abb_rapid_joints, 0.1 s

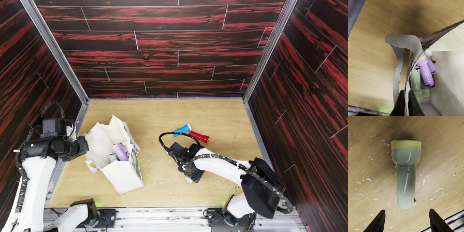R joints 48 85 53 -57 8 85, 174 -140 77, 11 -9 -99, -59 -80 0, 60. L joints 9 59 65 -68 7 -17, 233 324 234, 48 -3 -88, 36 -90 23, 4. Camera -119 -59 886, 63 0 -78, -1 -100 -1
T_ROB_R: MoveAbsJ [48.4,84.9,52.9,-57.3,8.2,85.3], vmax, fine, tool0;
T_ROB_R: g_MoveTo 59.8;
T_ROB_L: MoveAbsJ [9.2,59.0,65.3,-67.9,7.3,-16.7], vmax, fine, tool0;
T_ROB_L: g_MoveTo 3.8;

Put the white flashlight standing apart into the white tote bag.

T_ROB_R: MoveAbsJ [46.2,87.7,48.5,-47.1,7.9,83.7], vmax, fine, tool0;
T_ROB_R: g_MoveTo 60.4;
T_ROB_L: g_MoveTo 0.0;
